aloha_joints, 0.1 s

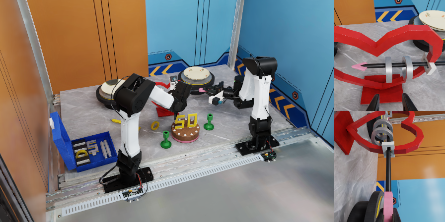R joints -5 105 21 82 -57 -89, 349 -194 117, 62 79 -3, 8 -2 100, 10. L joints -59 95 50 12 -42 -25, 318 -4 134, 89 -19 -41, -20 -98 2, 29. Camera -760 404 920, 75 -26 -60, -33 -94 0
[-1.038, 1.664, 0.878, 0.211, -0.736, -0.437, 0.31, -0.090, 1.840, 0.367, 1.436, -0.996, -1.545, 0.10]

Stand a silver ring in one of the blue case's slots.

[-1.024, 1.694, 0.904, 0.216, -0.736, -0.439, 0.30, -0.088, 1.833, 0.371, 1.423, -1.003, -1.555, 0.00]
